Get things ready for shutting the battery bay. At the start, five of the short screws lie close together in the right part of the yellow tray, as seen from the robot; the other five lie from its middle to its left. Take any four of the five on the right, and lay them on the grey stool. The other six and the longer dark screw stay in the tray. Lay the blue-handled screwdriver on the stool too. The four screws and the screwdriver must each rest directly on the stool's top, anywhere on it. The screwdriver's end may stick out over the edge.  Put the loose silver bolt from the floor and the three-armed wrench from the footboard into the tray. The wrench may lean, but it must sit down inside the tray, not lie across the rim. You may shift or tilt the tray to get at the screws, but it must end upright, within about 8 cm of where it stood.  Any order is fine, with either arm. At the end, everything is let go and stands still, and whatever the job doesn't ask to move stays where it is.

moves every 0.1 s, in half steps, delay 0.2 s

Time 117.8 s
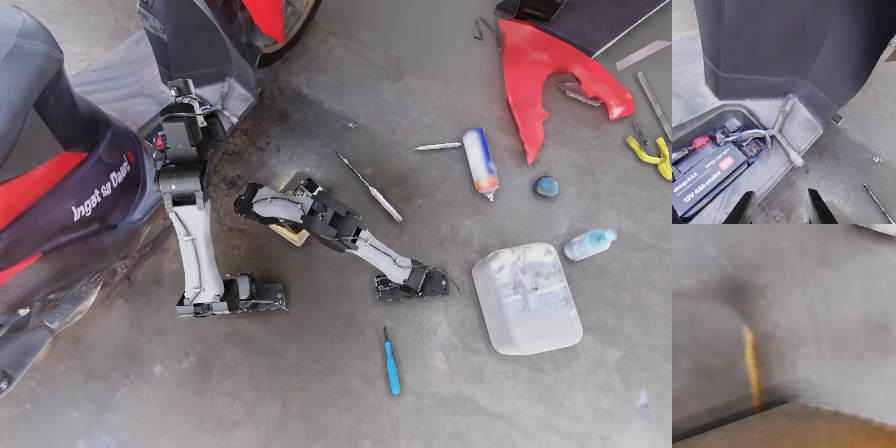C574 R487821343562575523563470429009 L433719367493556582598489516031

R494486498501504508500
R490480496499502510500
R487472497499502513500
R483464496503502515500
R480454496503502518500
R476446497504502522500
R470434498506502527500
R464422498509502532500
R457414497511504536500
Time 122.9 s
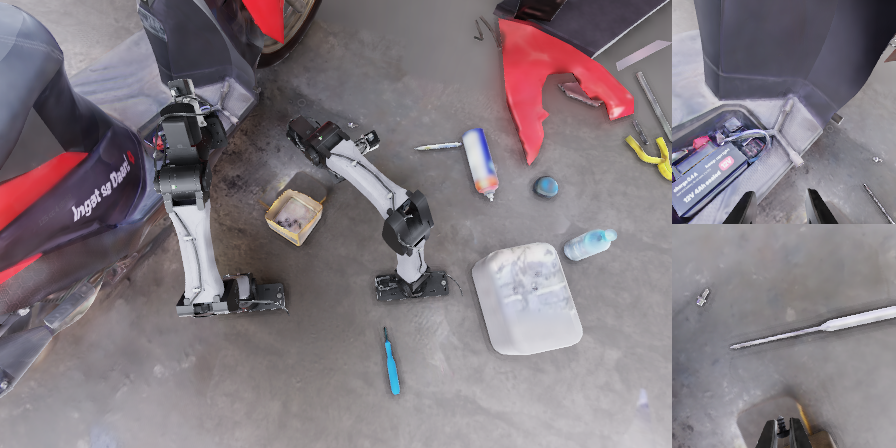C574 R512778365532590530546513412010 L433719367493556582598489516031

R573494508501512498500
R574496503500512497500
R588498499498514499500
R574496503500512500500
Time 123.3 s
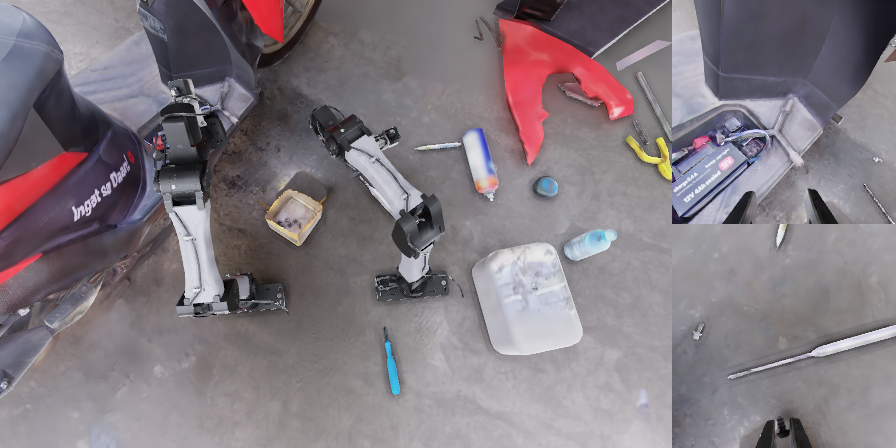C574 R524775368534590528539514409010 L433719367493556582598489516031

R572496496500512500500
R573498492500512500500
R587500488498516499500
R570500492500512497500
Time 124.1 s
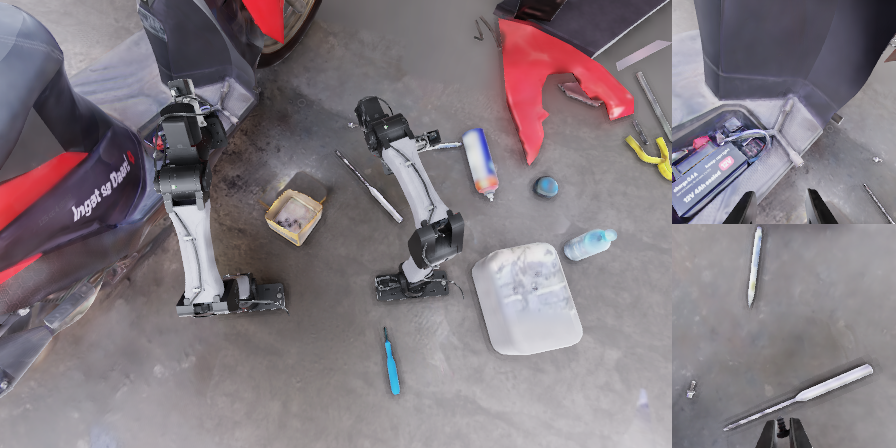C574 R547772366537590523524515404010 L433719367493556582598489516031

R562502480501512498500
R566506475498514499500
R581506467498518499500
R585502463501520498500
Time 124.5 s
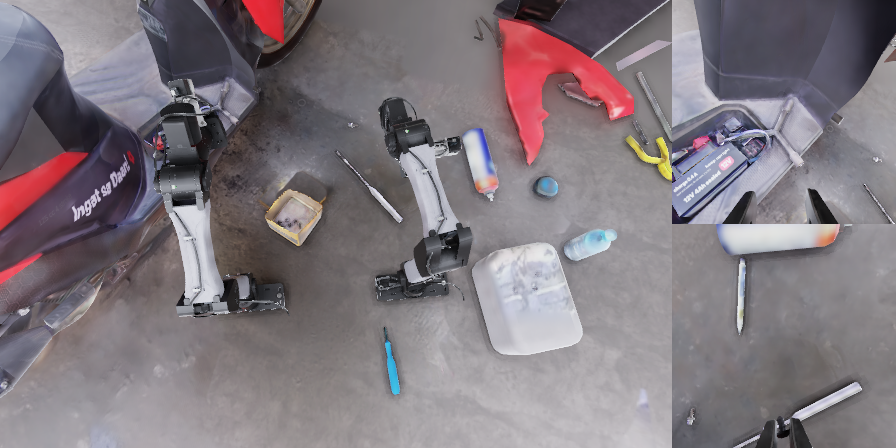C574 R558770362539590521515516402010 L433719367493556582598489516031

R579504458501518498500
R572506459500516497500
R571508458500516497500
R571510455497518497500
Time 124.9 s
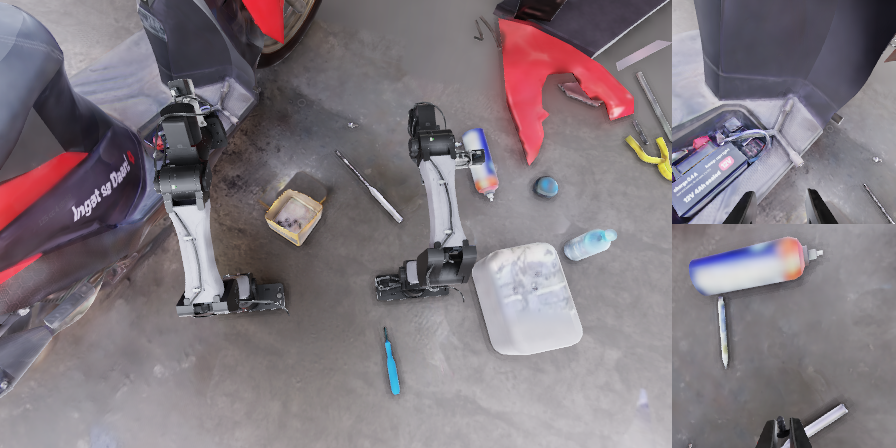C574 R572769355542589517502517402010 L433719367493556582598489516031

R562510459497516497500
R564510457497518497500
R566510454494518498500
R558512460494516498500
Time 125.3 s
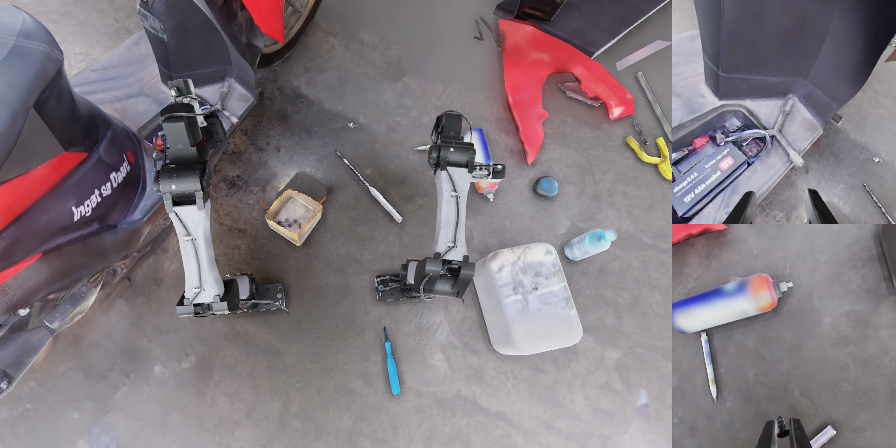C574 R582768348544589511492517402010 L433719367493556582598489516031

R558512458494518498500
R560514452493518499500
R552512458494516498500
R553510454493518499500
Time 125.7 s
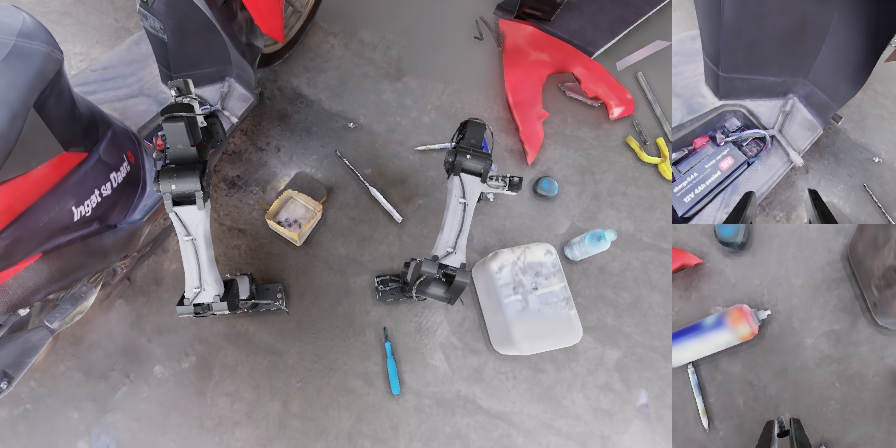C574 R592769341546589503480514403010 L433719367493556582598489516031

R553512451493518499500
R549512455493518499500
R547512448492518501500
R547512443492518501500
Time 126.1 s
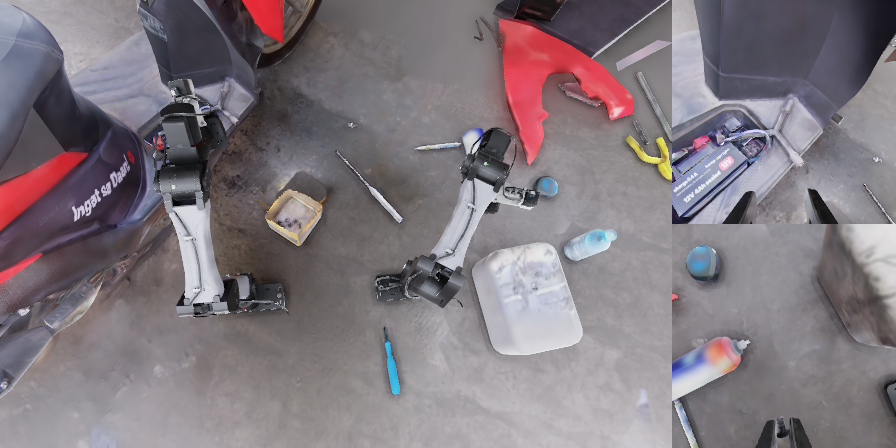C574 R600769332546589495468511406010 L433719367493556582598489516031

R543512447492516501500
R540512442492518501500
R539512436490518502500
R534512442493518502500
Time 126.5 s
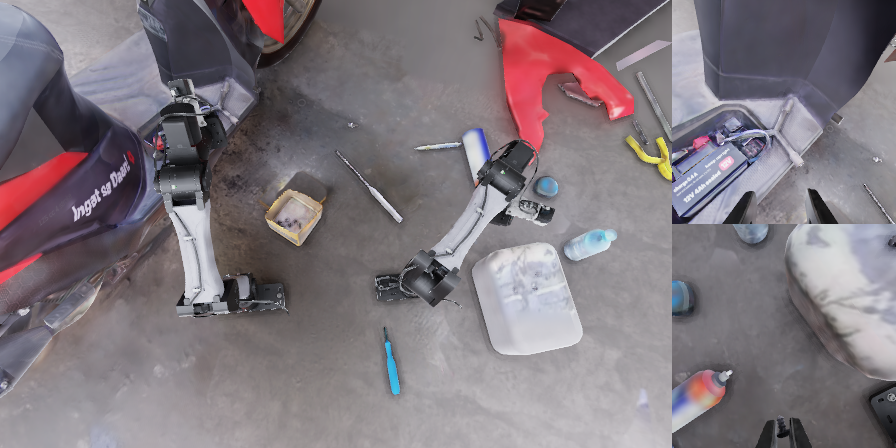C574 R607769325544589488459508409010 L433719367493556582598489516031

R531512437493518502500
R529512433492518503500
R525512437493516502500
R522512435492518503500
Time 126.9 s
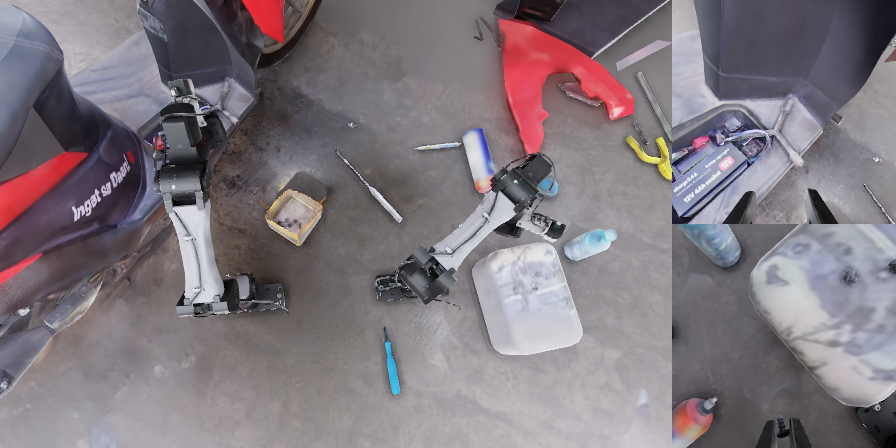C574 R612769314541589479448504415010 L433719367493556582598489516031

R520514435492516503500
R518514436492518503500
R515524447495512503500
R511532460496506502500
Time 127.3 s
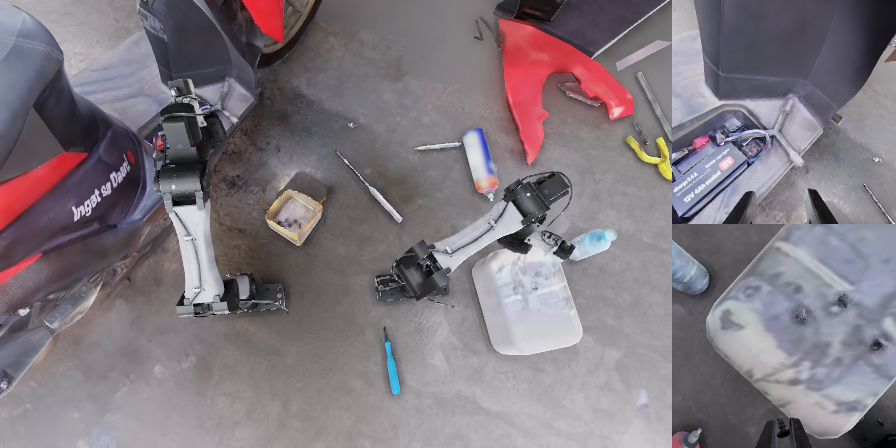C574 R615769303536589472439500421010 L433719367493556582598489516031

R510536464
R511526478498502499500
R512524486
R511524491
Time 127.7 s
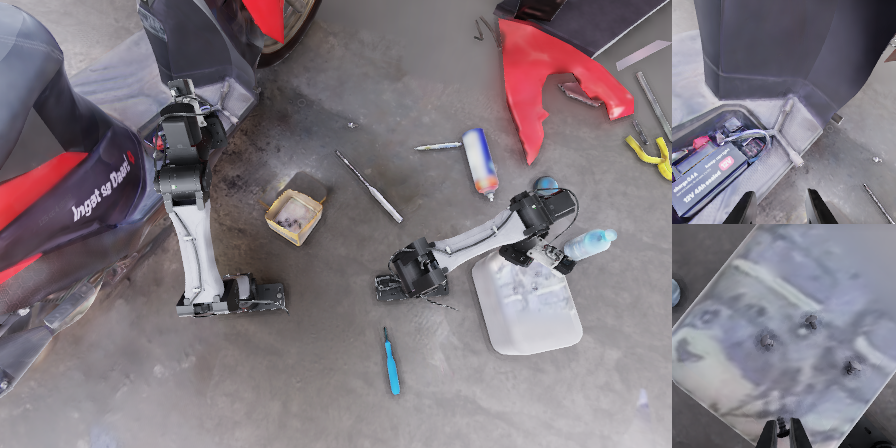C574 R615773297533589469436497423010 L433719367493556582598489516031

R509528489
R509526489
R509526489
R509526489
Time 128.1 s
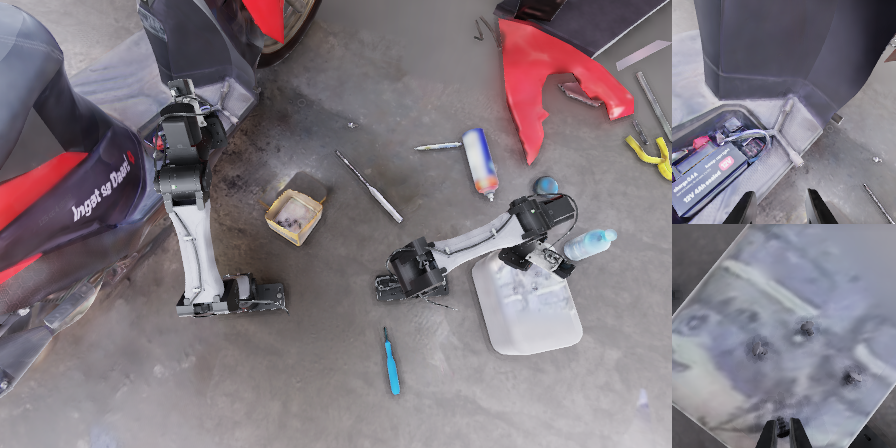C574 R615775296533589469436497423010 L433719367493556582598489516031

R509522492
R510516495
R510512495
R507510495
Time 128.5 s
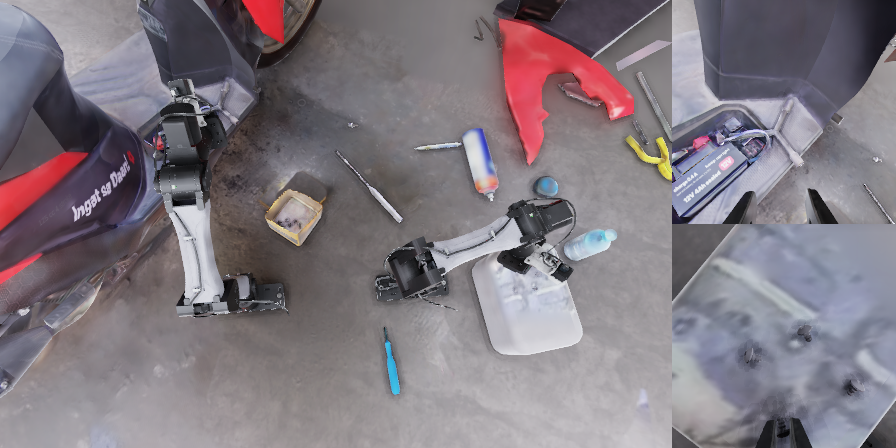C574 R616777295533589469436497423010 L433719367493556582598489516031

R507510495
R504508498
R504504498
hold
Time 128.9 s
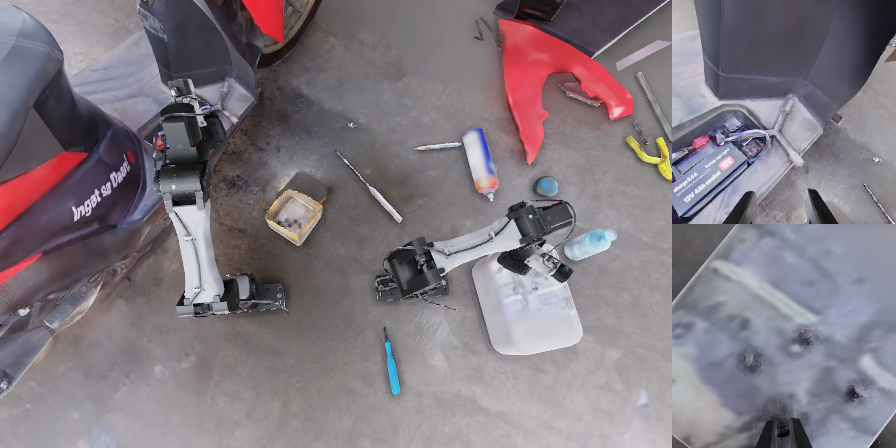C574 R616778295534589469436498423010 L433719367493556582598489516031

hold
hold
hold
hold
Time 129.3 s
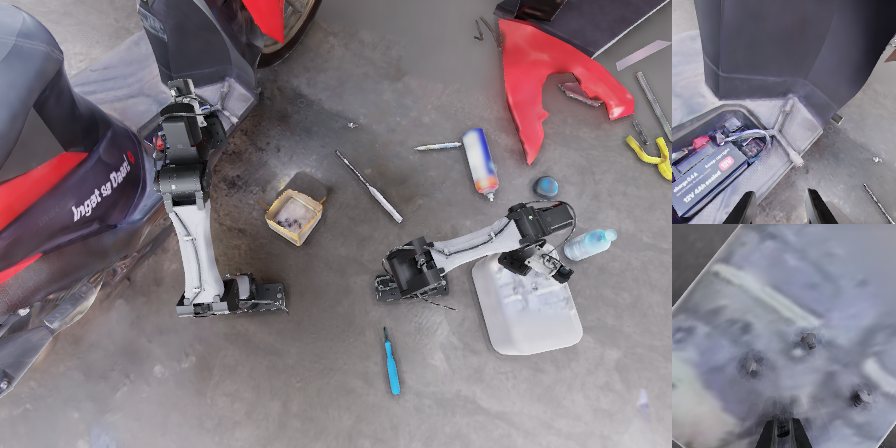C574 R617779295535589469436498423010 L433719367493556582598489516031

R499502502500500500514
R497500500500500500514
R500500500500500500508
hold
hold
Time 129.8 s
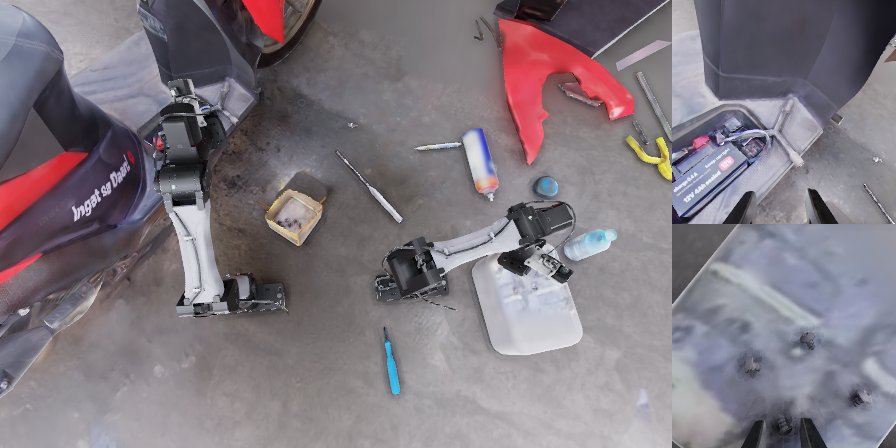C574 R616779295535589469436498423023 L433719367493556582598489516031

R500498500
R496472505
R493444508
R491430513499496502518
R484434518496492505518
R476466522490478515510
R475486523483466520500
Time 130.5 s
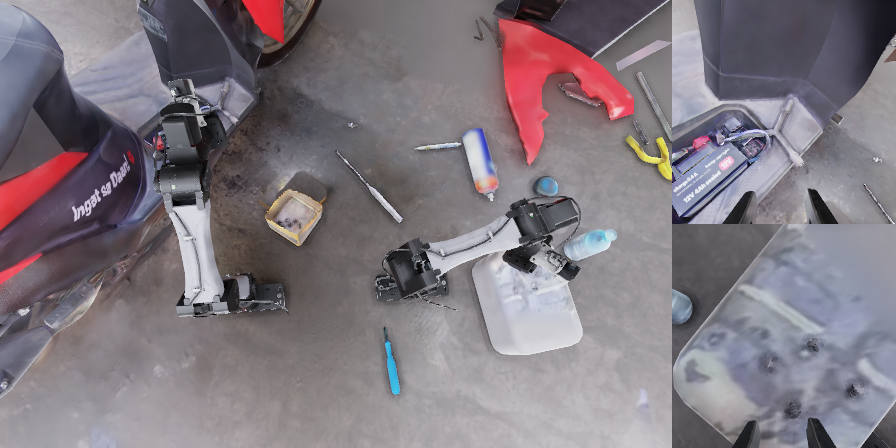C574 R618769297540587472438504422040 L433719367493556582598489516031

R478494526480456520500
R482496530479450519500
R487494536480448517500
R492494543481446515500
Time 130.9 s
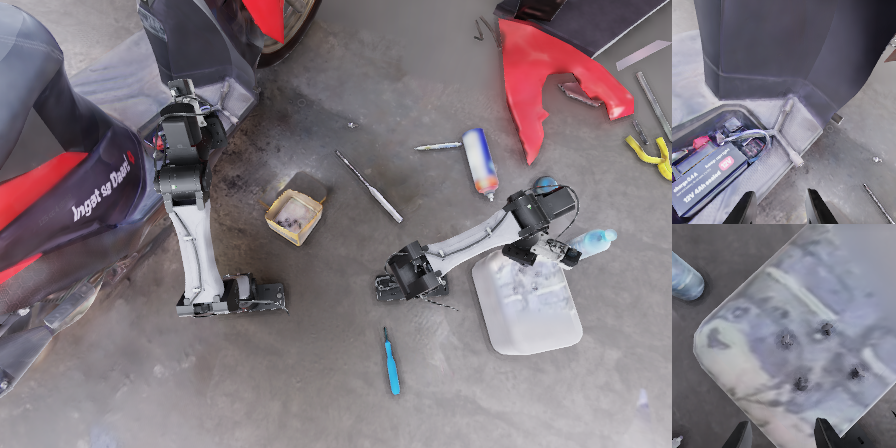C574 R616768301540588474453496412040 L433719367493556582598489516031

R495494549483444517500
R497494553484444515500
R497494556486444517500
R496496557487444515500
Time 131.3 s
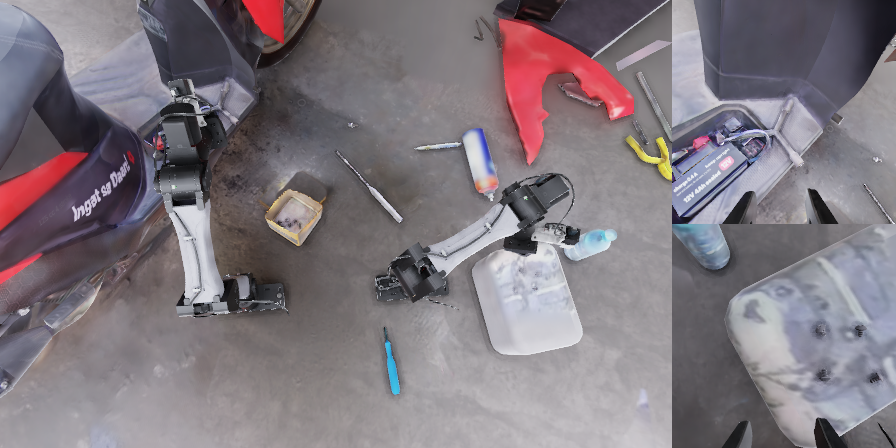C574 R615767308542588479478487403040 L433719367493556582598489516031

R495496564488444516500
R495498570490442515500
R495496575491442516500
R493498576493442515500
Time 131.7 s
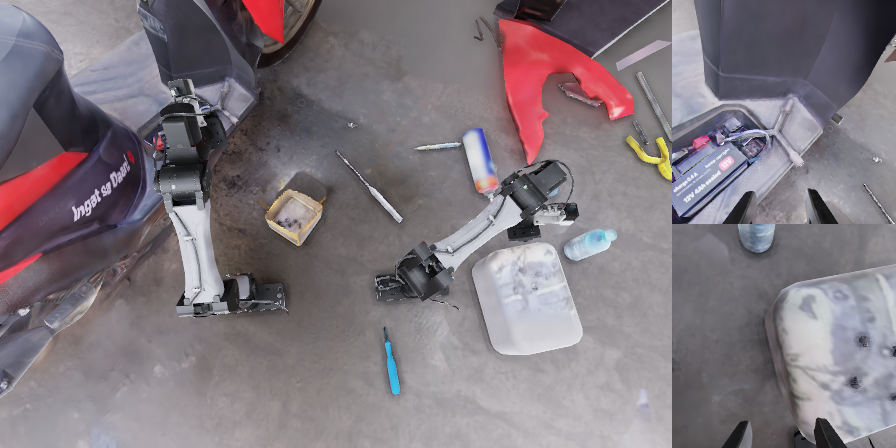C574 R616767318542590486506482402040 L433719367493556582598489516031

R491498577493442515500
R489502580493442515500
R488502585494442513500
R486504586495442515500
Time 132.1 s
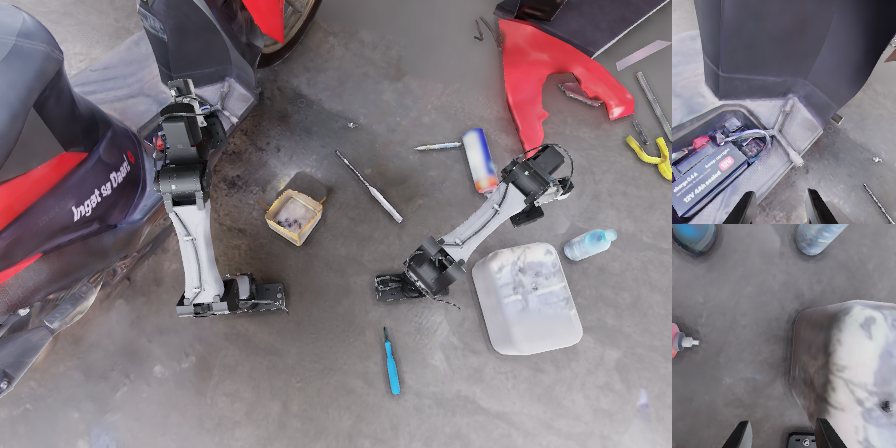C574 R615767329539592494534480408040 L433719367493556582598489516031

R484504589497442513500
R484502592498442511500
R480504594499442513500
R480506596501442511500
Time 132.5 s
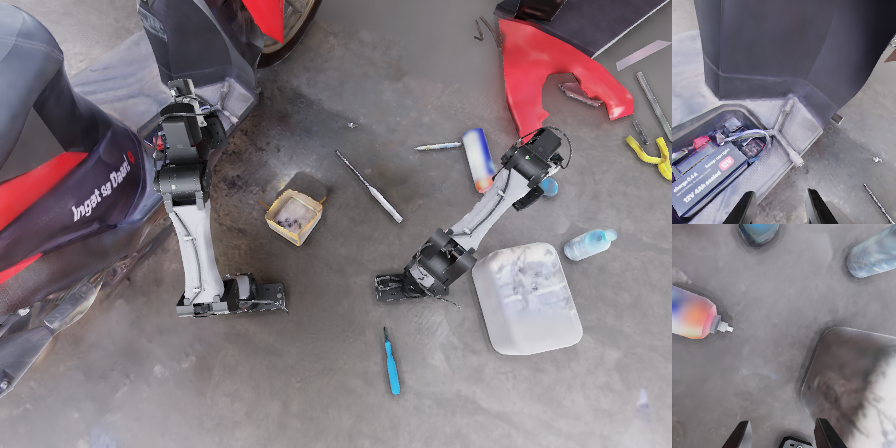C574 R613768340534594502559481421040 L433719367493556582598489516031

R476508598501442511500
R473508601502440510500
R470508604504440511500
R468510604505440510500
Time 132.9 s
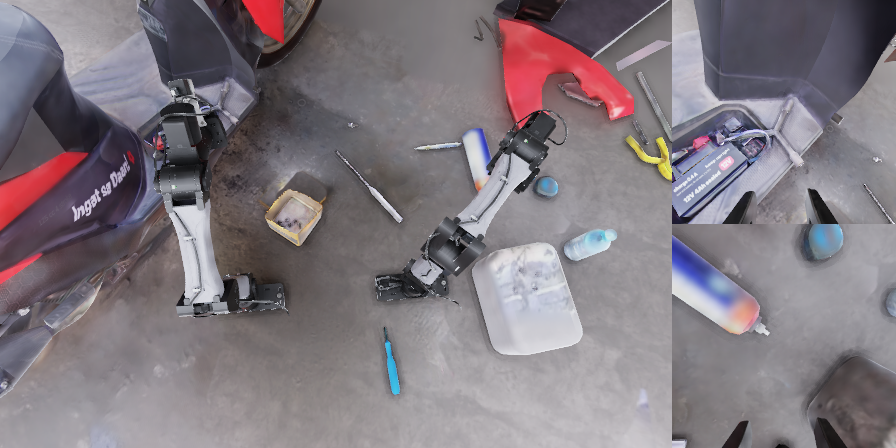C574 R610770353527596509579483441040 L433719367493556582598489516031

R463512603505440510500
R458514604508440509500
R455514604508440509500
R452514604508442509500
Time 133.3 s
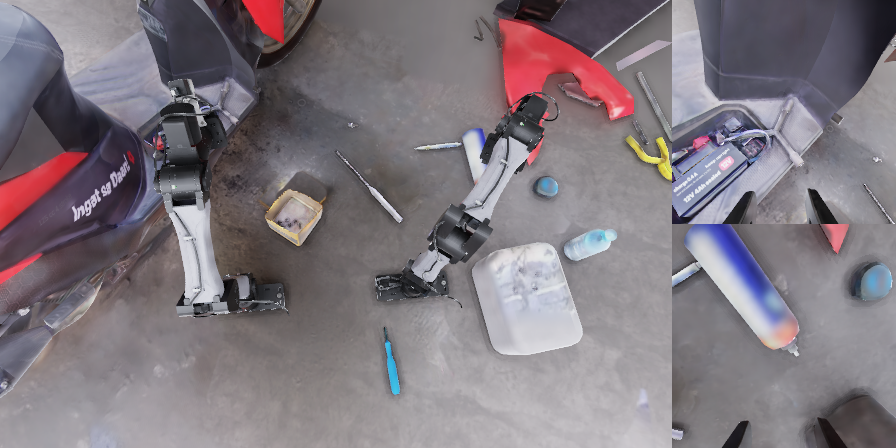C574 R605772366519597515593487465040 L433719367493556582598489516031

R449516604508440509500
R445518603509440511500
R439520598509440511500
R436520595511442509500
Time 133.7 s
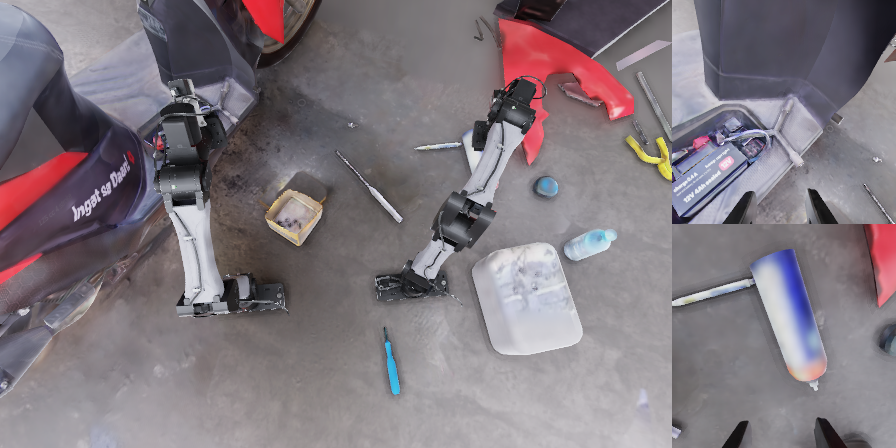C574 R599774379510597521599491492040 L433719367493556582598489516031

R450514573509456508500
R448514572509456508500
R443516575511454509500
R451514563509462508500
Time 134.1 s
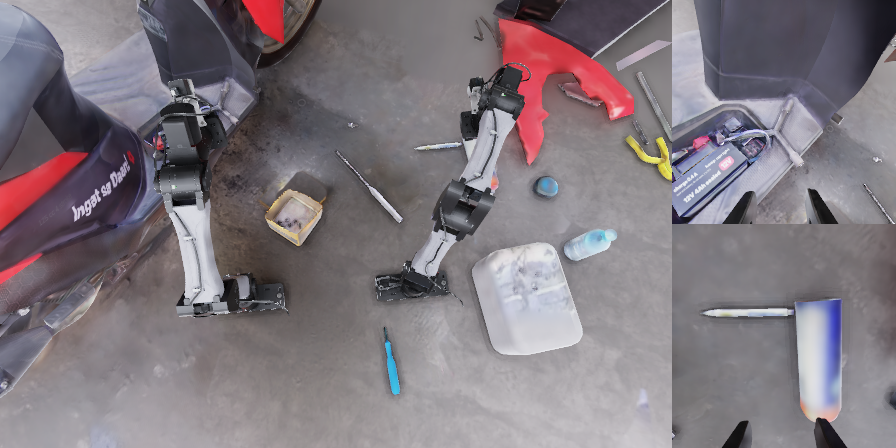C574 R592777388502597524599494515040 L433719367493556582598489516031

R439520567508458509500
R435522568509454511500
R445518561508462509500
R435524560508458509500
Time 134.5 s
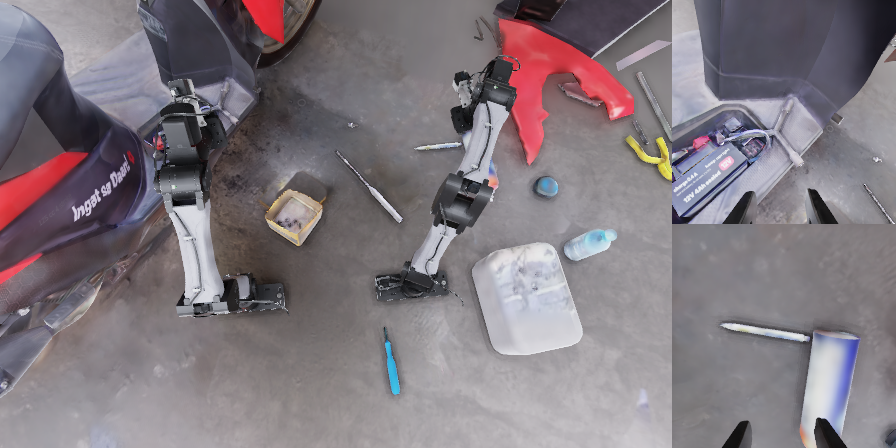C574 R586779396495596527594495533040 L433719367493556582598489516031

R428524562509454511500
R440518554509462508500
R430524556509458511500
R425526556509454511500
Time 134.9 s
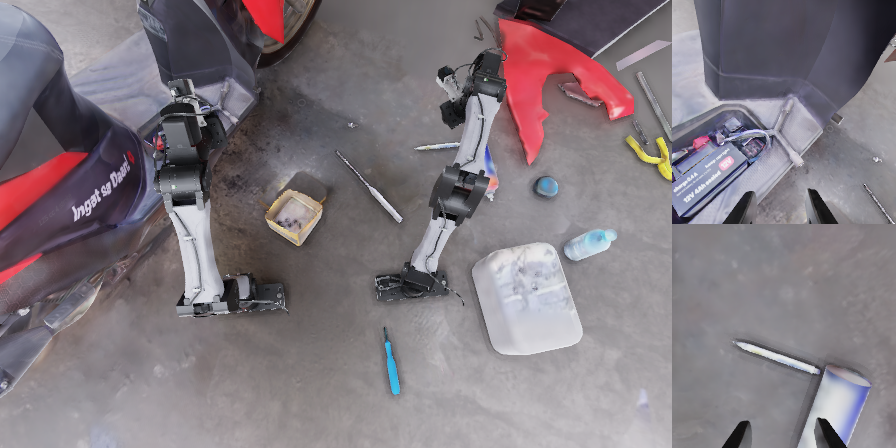C574 R578782403488595528586496551040 L433719367493556582598489516031

R435522550509462511500
R424528551509458511500
R418530548509454511500
R431524543508462509500
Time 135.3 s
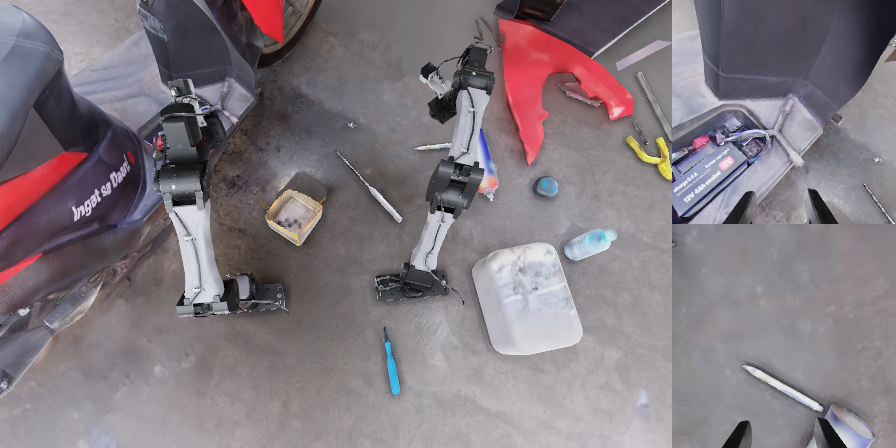C574 R570785408481594527576496565040 L433719367493556582598489516031

R421530542508458509500
R415534540509454511500
R426528536508462509500
R419534535508458512500
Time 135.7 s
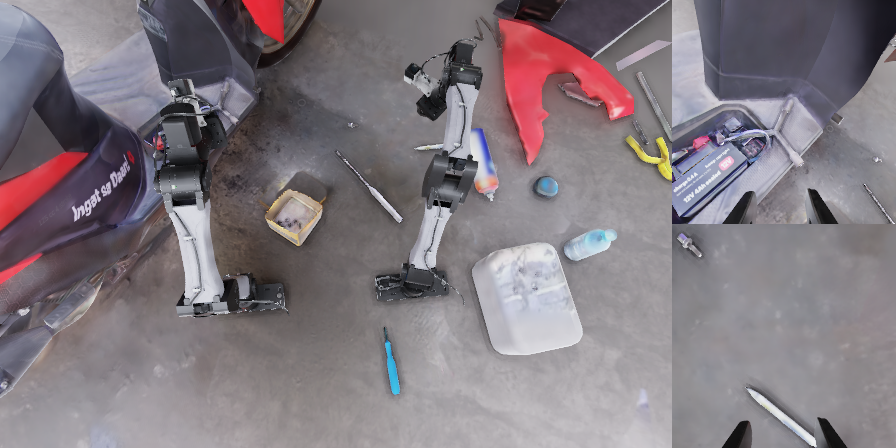C574 R562788413475593526562495578040 L433719367493556582598489516031

R412538535508454512500
R427532529506462511500
R417540526506458511500
R412546522505456512500
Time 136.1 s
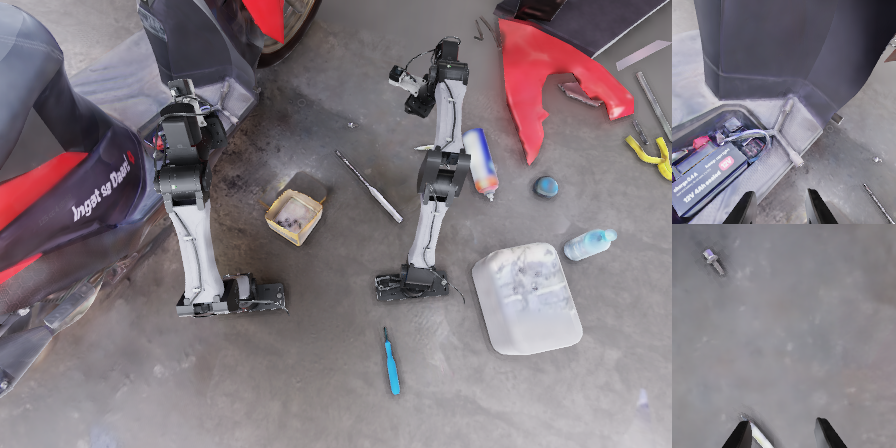C574 R552792417469592523546493588040 L433719367493556582598489516031

R421540521505460512500
R417548516504460511500
R421548511502462510500
R423546510502464510500
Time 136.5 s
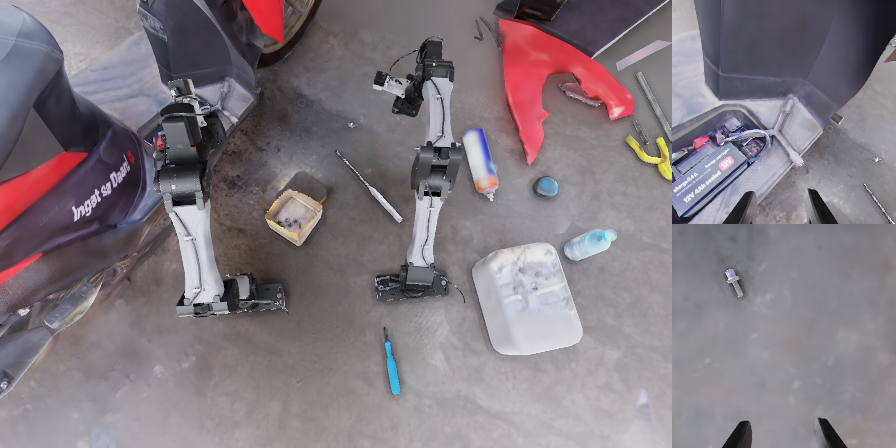C574 R543798419464591519530492595040 L433719367493556582598489516031

R432540508501470511500
R439536506501474511500
R448530505501478511500
R451528508501480511500
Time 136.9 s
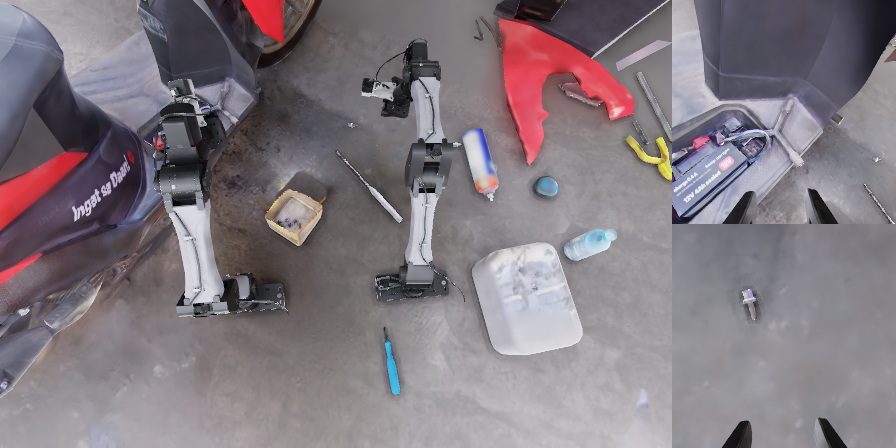C574 R536802419461591514516491598040 L433719367493556582598489516031

R452528506499482510500
R455528503496484510500
R455528500496484510500
R454528498496484510500
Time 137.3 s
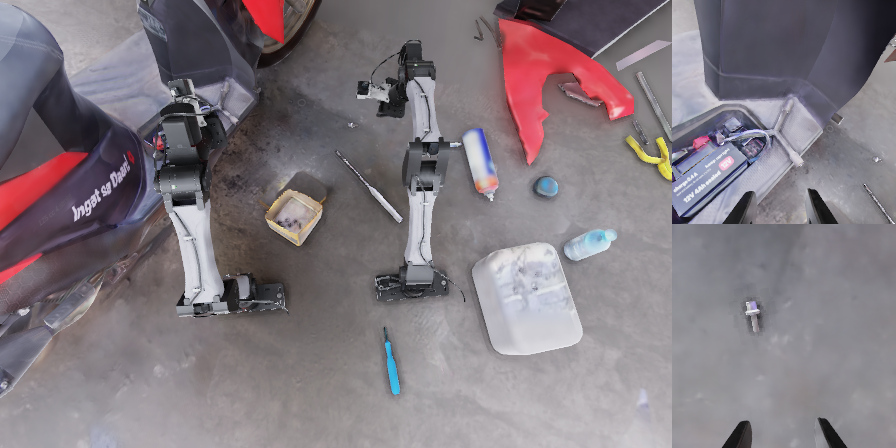C574 R533804420459590514510489599040 L433719367493556582598489516031

R456528496495484509500
R459526496494488510500
R466524497494490510500
R471522491492494509500
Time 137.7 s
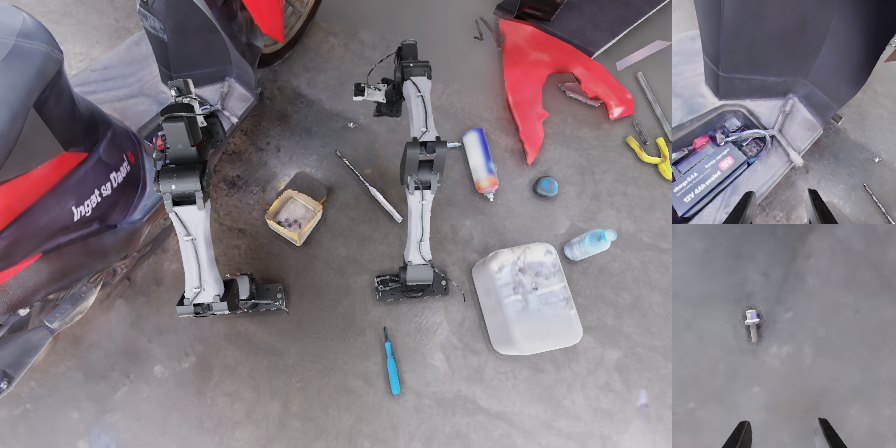C574 R530806422458590514505487599040 L433719367493556582598489516031

R473518492492494509500
R473518492492494509500
R473518492492494509500
R475518489491496508500
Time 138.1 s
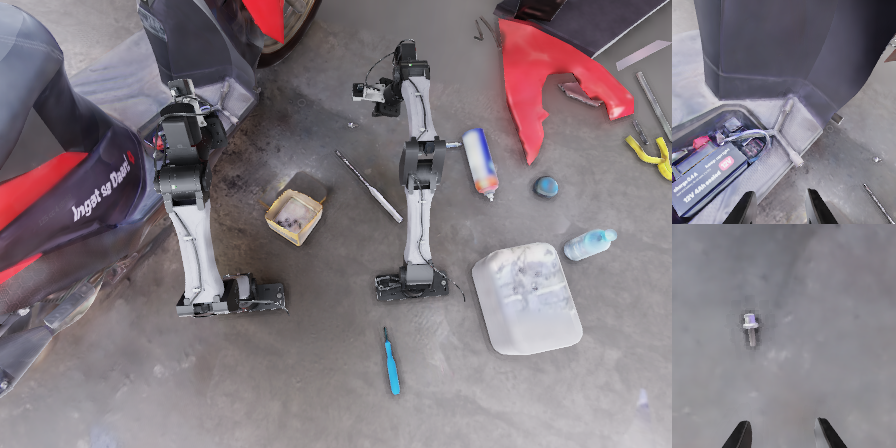C574 R530806422458590513504487599040 L433719367493556582598489516031

R482512487492498506500
R492504488495498503500
R499498492
R504498493
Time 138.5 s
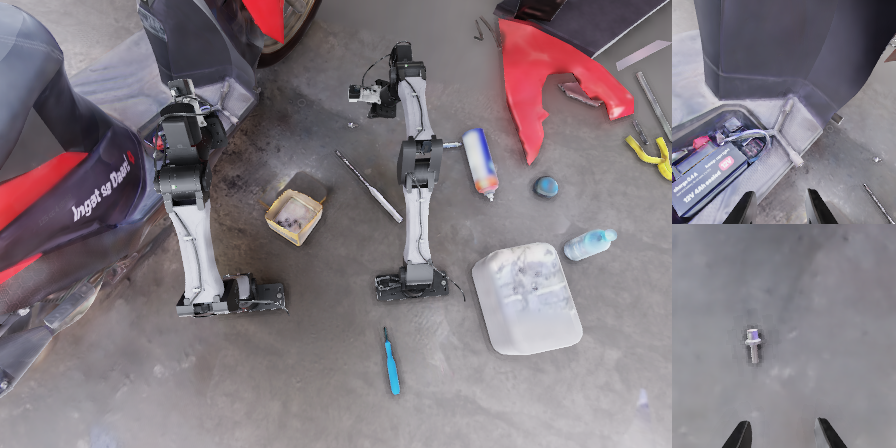C574 R526808421454588510502489599040 L433719367493556582598489516031

R504500495
R504498498
hold
hold
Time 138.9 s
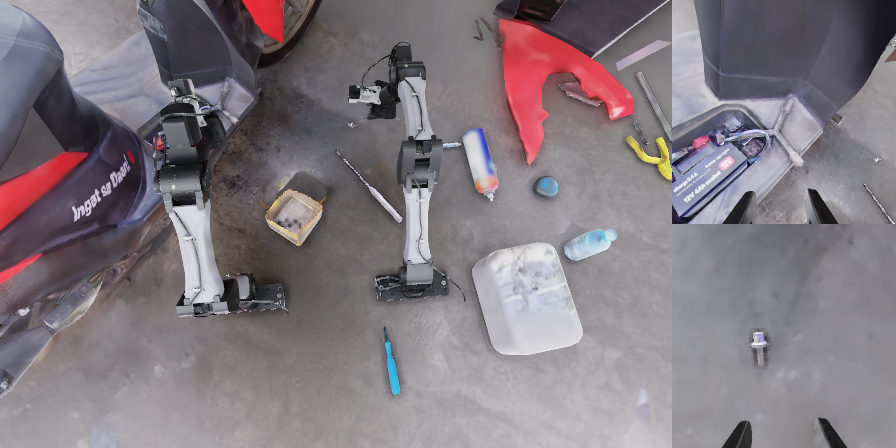C574 R526808420454588509502491600040 L433719367493556582598489516031

R503498503
R503498503
R503498503
R503498503
R503498503
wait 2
R483510496497498497500
R462522488493494496500
R446534483490490496500
R434550475487488494500
